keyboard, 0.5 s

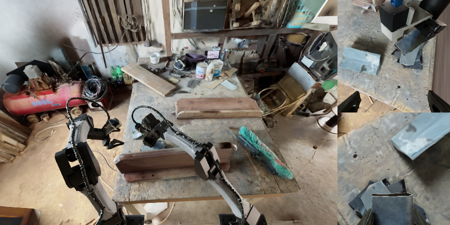R -139 794 485, -44 87 22, 46 1 89, 51. L -282 711 464, 69 66 30, 40 -1 -92, 92. Camera 872, -2 75 67, 100 2 0

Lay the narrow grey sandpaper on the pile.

R> a6 f27 s1 x17
